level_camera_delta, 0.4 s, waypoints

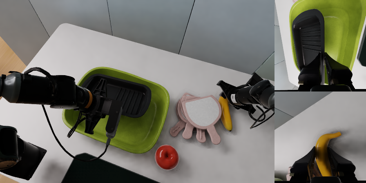R 360 677 340, -2 89 45, 75 31 -58, 35. L -99 573 242, 25 94 25, -27 31 -91, 9. Camera 700, 0 88 47, 100 0 0

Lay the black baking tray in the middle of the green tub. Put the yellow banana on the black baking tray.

R500500500500500500491 L503518487497507500491
